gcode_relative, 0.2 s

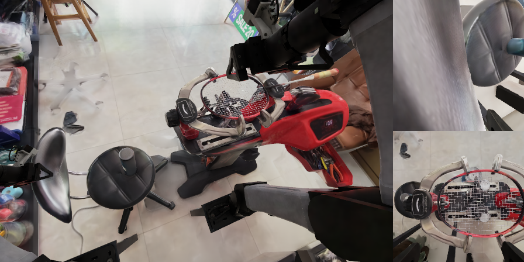R 279 -275 1242, 45 -1 -89, 0 -100 1, 92. L 362 407 719, -1 -41 -91, -12 -91 41, 59. Camera 46 -10 1503, 38 -30 -88, -35 -92 17

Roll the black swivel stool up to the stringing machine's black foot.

T2 G91 G1 X0.1 Y4.5 Z9.8 A0.2 B0.1 C-0.1 S92.0
